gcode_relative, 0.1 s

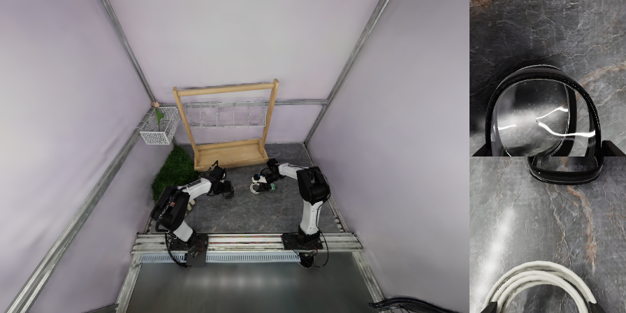R 313 -87 43, -17 73 -66, 98 19 -5, 61. L 294 111 48, 23 -38 -90, 2 -92 39, 71. Camera -103 50 884, 63 1 -78, -1 -100 -1

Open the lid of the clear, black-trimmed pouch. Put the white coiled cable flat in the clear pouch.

T1 G91 G1 X-4.1 Y8.1 Z-0.2 A-0.1 B0.1 C-1.6 S54.2
T2 G91 G1 X0.7 Y1.1 Z0.7 A-6.6 B0.2 C-0.2 S63.9
